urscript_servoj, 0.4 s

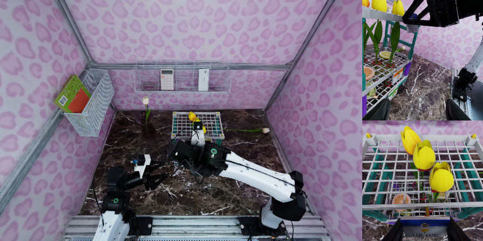R joints 68 101 109 -72 53 58, 267 -2 316, 83 -6 -56, -6 -100 3, 49. L joints -3 29 16 11 66 -12, 178 140 245, 35 -93 -2, -90 -35 27, 63. Camera -81 59 886, 63 1 -77, 0 -100 -1
servoj([1.1866, 1.7636, 1.8985, -1.2627, 0.9189, 1.0083]) # right
rq_move(120) # right
servoj([-0.0550, 0.5125, 0.2707, 0.1932, 1.1528, -0.2084]) # left
rq_move(81) # left

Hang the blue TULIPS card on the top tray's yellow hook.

servoj([1.1713, 1.7688, 1.8866, -1.2631, 0.9172, 1.0086]) # right
rq_move(134) # right
rq_move(80) # left
